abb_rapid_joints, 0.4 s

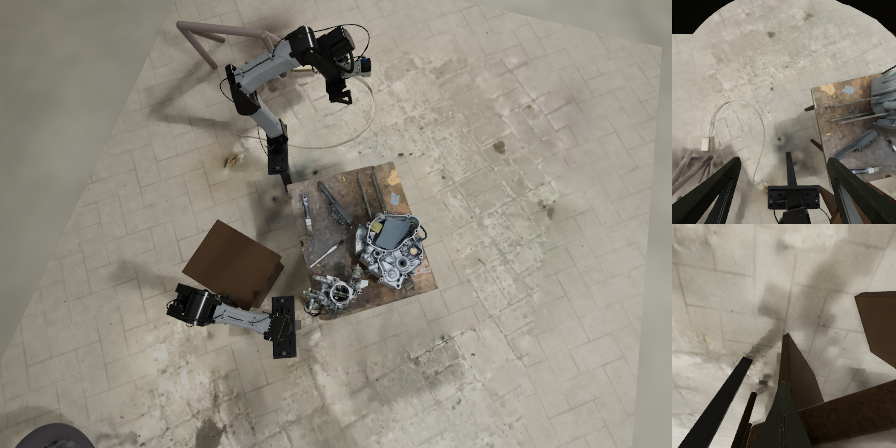R joints 159 134 38 5 -3 -45, -228 -264 264, -2 -4 -100, -42 91 -3, 0. L joints 12 76 99 -84 7 11, 272 379 759, 49 -2 -87, -2 -100 1, 92. Camera 180 -331 1798, 2 25 -97, 100 -7 0
T_ROB_R: MoveAbsJ [159.5,133.5,38.4,5.3,-2.7,-45.2], vmax, fine, tool0;
T_ROB_R: g_MoveTo 0.0;
T_ROB_L: MoveAbsJ [12.0,75.9,98.7,-84.0,6.8,11.4], vmax, fine, tool0;
T_ROB_L: g_MoveTo 92.2;

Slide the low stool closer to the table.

T_ROB_R: MoveAbsJ [145.5,132.3,32.8,8.8,-0.1,-45.0], vmax, fine, tool0;
